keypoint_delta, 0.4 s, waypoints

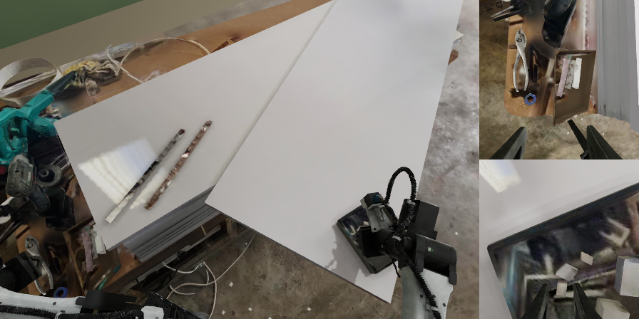R 334 728 188, -7 91 40, 99 2 15, 25. L -519 697 99, -20 87 46, 81 -11 57, 59. Camera 970, 0 86 50, 100 0 0

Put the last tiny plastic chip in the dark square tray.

R501475498498501498507501497 L500500500496500497503499502
